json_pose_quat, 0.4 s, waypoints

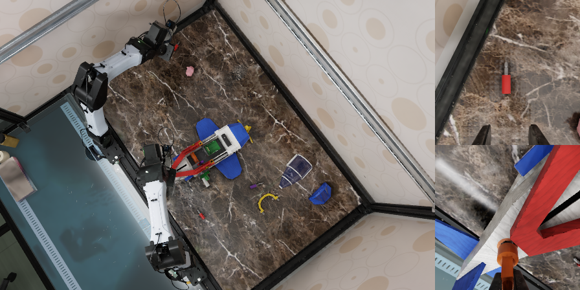R 131 11 144, -3 0 -100, 68 -73 -2, 10. L 455 465 91, 46 22 -86, 39 -92 -2, 32. Camera 262 -157 1346, 9 12 -99, 81 -59 0
{"right": {"position": [0.131, 0.011, 0.144], "rotation": [0.004, -0.931, -0.364, 0.014], "gripper": 0.010}, "left": {"position": [0.455, 0.465, 0.091], "rotation": [0.064, -0.946, -0.191, -0.255], "gripper": 0.032}}

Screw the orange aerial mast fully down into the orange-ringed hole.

{"right": {"position": [0.133, 0.014, 0.144], "rotation": [0.003, -0.993, 0.118, 0.011], "gripper": 0.004}, "left": {"position": [0.455, 0.465, 0.092], "gripper": 0.031}}
